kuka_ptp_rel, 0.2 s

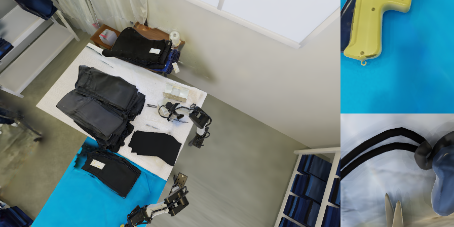R joints -12 101 56 -50 15 -68, 249 -327 14, -14 -23 -96, 84 -54 0, 8. L joints 54 87 47 -17 -7 -12, 200 538 79, 23 52 -82, 92 -38 1, 46. Camera 148 72 1364, 13 -26 -96, -89 -45 0

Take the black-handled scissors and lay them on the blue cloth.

R: PTP_REL {A1 1.20, A2 -2.04, A3 4.92, A4 -11.29, A5 -1.04, A6 8.16}
R: GRIP(0.0)
L: PTP_REL {A1 -8.80, A2 -0.55, A3 3.85, A4 -11.53, A5 -2.82, A6 -12.26}
L: GRIP(45.7)
